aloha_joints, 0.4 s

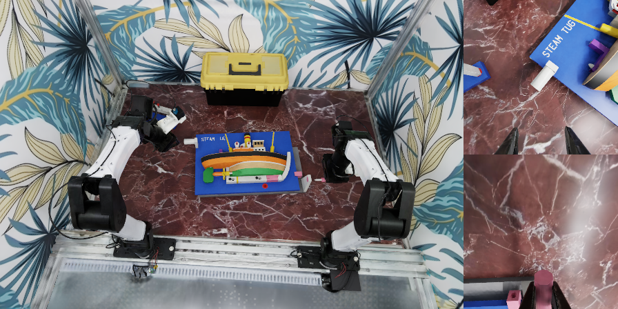R joints -2 87 61 -64 1 84, 254 -313 84, -2 -2 -100, -100 -7 2, 14. L joints -1 83 66 -46 20 40, 344 241 154, 40 -35 -85, -71 -70 -5, 43. Camera -179 10 979, 50 2 -87, 5 -100 1
[-0.015, 1.441, 1.147, -0.807, 0.353, 0.702, 0.46, -0.027, 1.512, 1.070, -1.116, 0.024, 1.468, 0.15]

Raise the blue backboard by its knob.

[-0.005, 1.591, 1.122, -0.656, 0.464, 1.306, 0.47, -0.005, 1.490, 1.077, -1.128, 0.007, 1.467, 0.00]
